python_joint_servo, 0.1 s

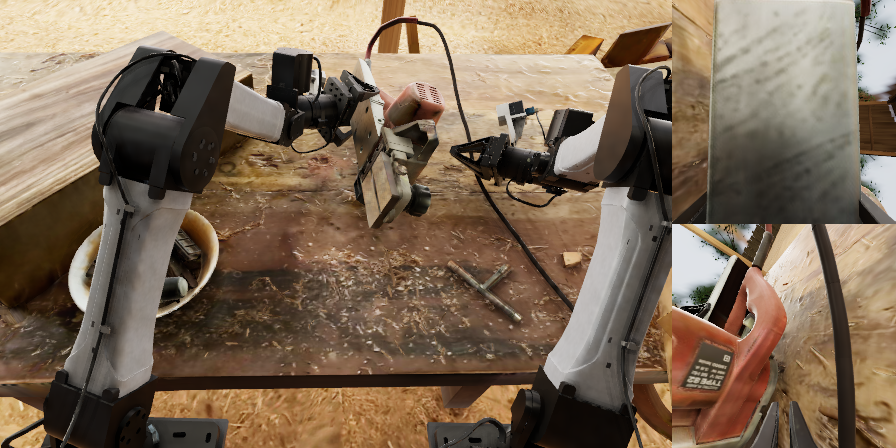R joints -19 134 78 13 -71 16, 510 -237 51, 54 81 -23, 33 -45 -83, 10. L joints -18 138 95 22 35 -69, 575 -57 98, 55 -78 -30, 4 -33 94, 79. Camera -77 1 542, 63 -1 -77, 1 -100 2
right.servo_j([-0.331, 2.345, 1.355, 0.228, -1.234, 0.280])
right.gripper.move(0.010)
left.servo_j([-0.307, 2.415, 1.657, 0.388, 0.614, -1.197])
left.gripper.move(0.079)

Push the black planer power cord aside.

right.servo_j([-0.284, 2.474, 1.524, 0.476, -1.304, 0.621])
left.servo_j([-0.302, 2.418, 1.656, 0.381, 0.633, -1.200])
left.gripper.move(0.038)
